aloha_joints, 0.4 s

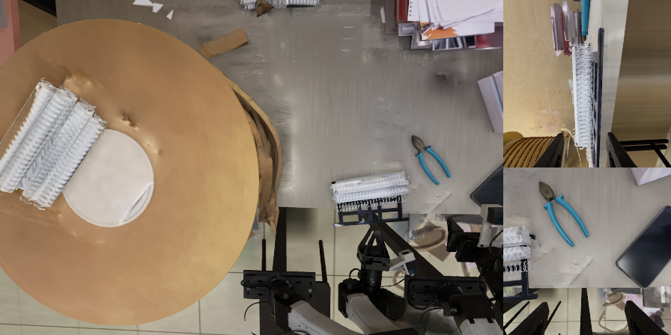R joints 6 52 38 -47 4 3, 228 -220 119, 48 -3 -88, 1 -100 4, 75. L joints -89 133 27 74 -84 57, 171 -35 16, 100 -8 -5, -5 0 -100, 42. Camera 451 210 917, -11 10 -99, -1 -99 -10
[-1.561, 2.322, 0.463, 1.292, -1.470, 0.996, 0.44, 0.099, 0.910, 0.669, -0.828, 0.076, 0.052, 0.80]

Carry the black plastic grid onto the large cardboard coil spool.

[-1.532, 2.318, 0.496, 1.207, -1.471, 0.979, 0.44, -0.032, 0.939, 0.719, -0.836, -0.054, -0.126, 0.80]
